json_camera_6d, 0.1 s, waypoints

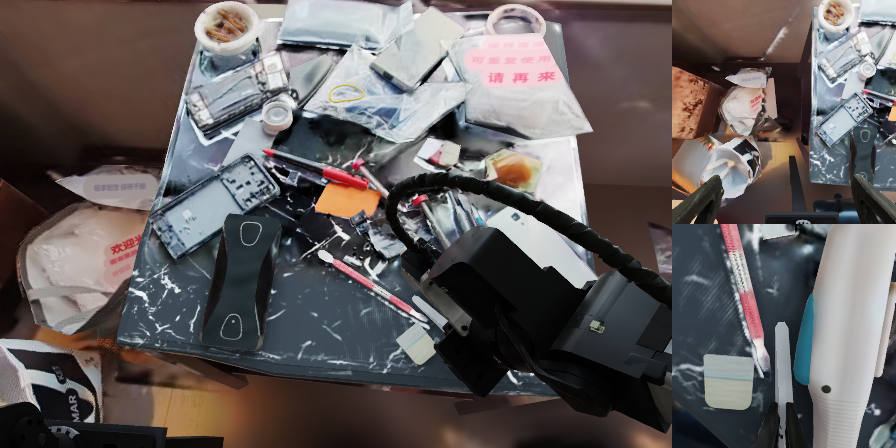R 135 123 531, -17 20 96, 73 -63 26, 7. L -331 -120 340, 6 -7 100, 100 3 -6, 93. Camera 555, -3 -40 -92
{"right": {"position": [0.135, 0.123, 0.531], "rotation": [-0.662, -0.748, 0.039, 0.729, -0.631, 0.264], "gripper": 0.007}, "left": {"position": [-0.331, -0.120, 0.340], "rotation": [0.027, -0.997, -0.070, 0.998, 0.031, -0.057], "gripper": 0.093}}

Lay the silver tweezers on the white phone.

{"right": {"position": [0.131, 0.108, 0.507], "rotation": [-0.659, -0.752, 0.014, 0.726, -0.632, 0.271], "gripper": 0.002}, "left": {"position": [-0.331, -0.120, 0.340], "rotation": [0.027, -0.997, -0.070, 0.998, 0.031, -0.057], "gripper": 0.093}}
